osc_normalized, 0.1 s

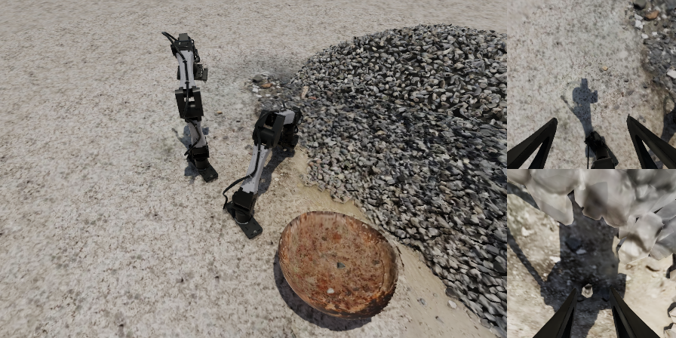R 414 37 14, 10 7 -99, 56 -83 0, 42. L 137 429 315, 29 38 -88, 78 -62 0, 92. Camera -350 -758 1087, 38 54 -75, 82 -57 0

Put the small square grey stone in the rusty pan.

[0.000, 0.000, 0.000, 0.000, 0.000, 0.000, 0.08, 0.000, 0.000, 0.000, 0.000, 0.000, 0.000, -1.00]
